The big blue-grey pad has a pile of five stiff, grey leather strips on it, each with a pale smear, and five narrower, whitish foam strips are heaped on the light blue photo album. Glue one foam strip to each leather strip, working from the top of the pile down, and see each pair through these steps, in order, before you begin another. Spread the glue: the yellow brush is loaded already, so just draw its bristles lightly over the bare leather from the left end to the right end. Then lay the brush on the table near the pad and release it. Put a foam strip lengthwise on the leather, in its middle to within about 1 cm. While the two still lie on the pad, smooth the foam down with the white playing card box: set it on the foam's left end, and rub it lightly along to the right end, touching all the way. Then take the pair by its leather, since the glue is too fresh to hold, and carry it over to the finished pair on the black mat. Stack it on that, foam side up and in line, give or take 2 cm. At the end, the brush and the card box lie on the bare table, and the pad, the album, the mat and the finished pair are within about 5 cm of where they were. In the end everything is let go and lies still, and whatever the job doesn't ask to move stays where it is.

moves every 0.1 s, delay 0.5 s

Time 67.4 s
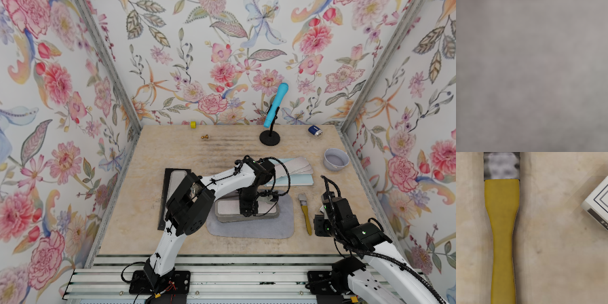C549 R585692335503585553600499496039 L509697355499600499513499401075

L424494526506448499500
L426493527507449499500
L427493525507450500500
L436494521506455501500
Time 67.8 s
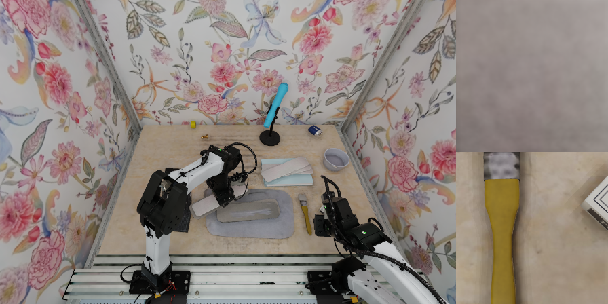C549 R585692335503585553600499496039 L481695360497600496561498421075

L443494518506459501500
L462505514505472501500
L477515512504482501500
L491520509503491501500
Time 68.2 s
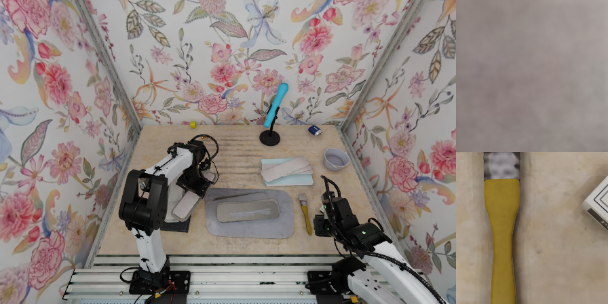C549 R585692335503585553600499496039 L456696366499600496594500465075

L496522505502495501500
L497513504502497501500
L498505505503498501500
L498501505503498501500
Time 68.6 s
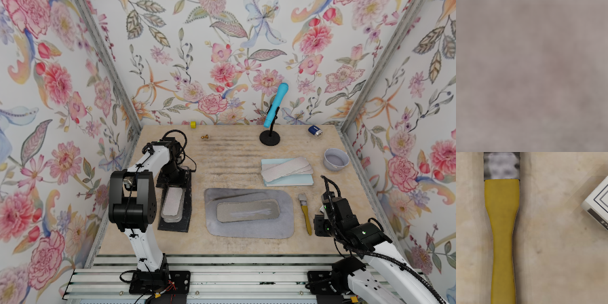C549 R585692335503585553600499496039 L441697370500600499600500498075

L498500503503498501500
L498500502502498502500
L497500501
L497498501
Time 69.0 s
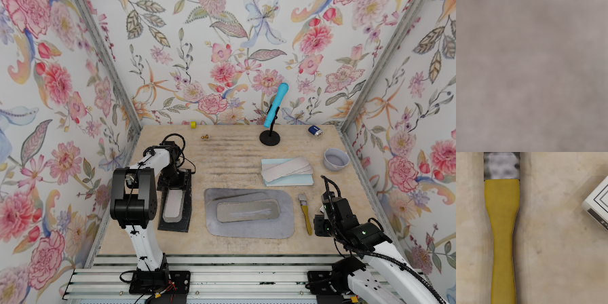C549 R585692335503585553600499496039 L441703370500600498600500500075

L497498501
L498498500
L498497501
L498497501
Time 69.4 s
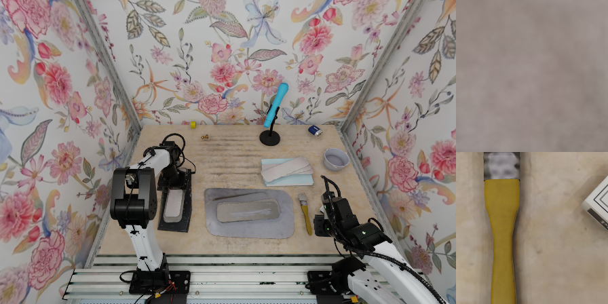C549 R585692335503585553600499496039 L441704371500600499600500502075

L499497501
L500497501
L500497501
L500497501
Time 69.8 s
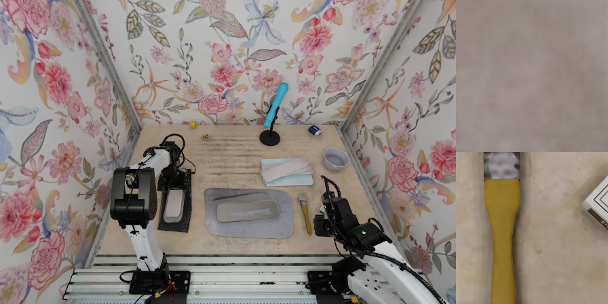C549 R585692335503585553600499496039 L441704371499600499600501503075

L500497501
L500497501
L500498501
hold
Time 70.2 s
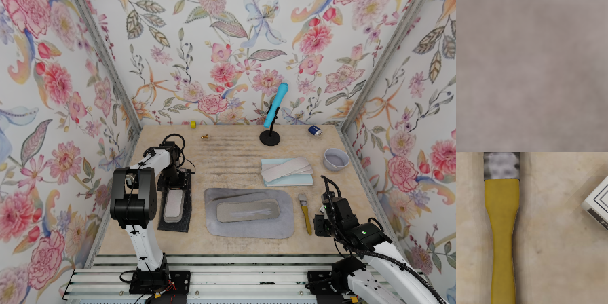C549 R585692335503585553600499496039 L441704371499600499600501503075

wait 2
L500507500
L500514500500500499500
L500513500
L501511499
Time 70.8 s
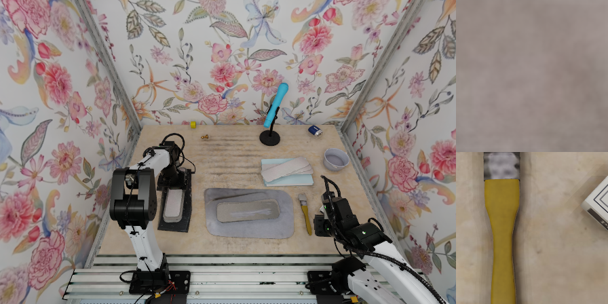C549 R585692335503585553600499496039 L441703371499600500600501503075

L501507500
L501507499
L501507498
L501507497
L500507497498501499517
L500507497498501499517
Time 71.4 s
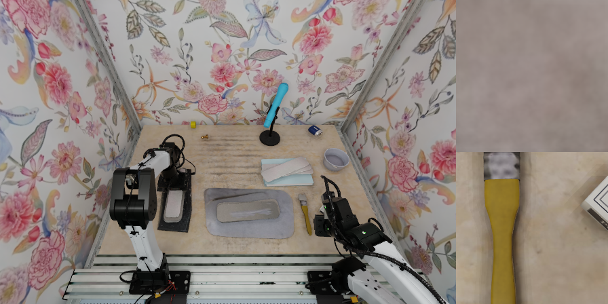C549 R585692335503585553600499496039 L441705371499600501600501503075

L500505498498500500511
L500504499
L500503499
hold
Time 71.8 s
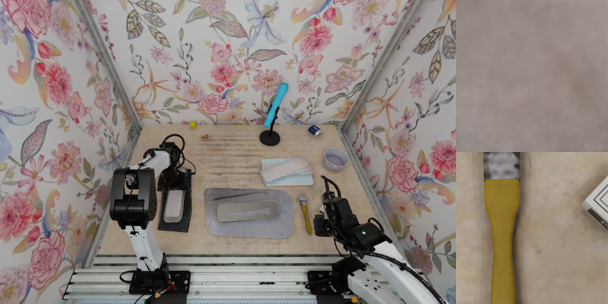C549 R585692335503585553600499496039 L441705371499600501600501503080

hold
hold
L500492501
L500485501
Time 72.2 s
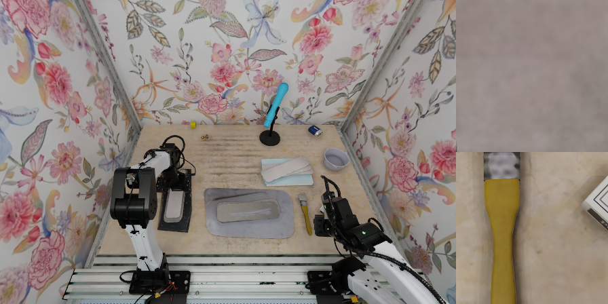C549 R585692335503585553600499496039 L441706371499600500600501503090

L500465500
L499445498
R497506502 L496435481509500500487
R494511503 L493433463517500500487
R489522506500498500500 L491450443522501500478
R487531508 L491469439524501500485
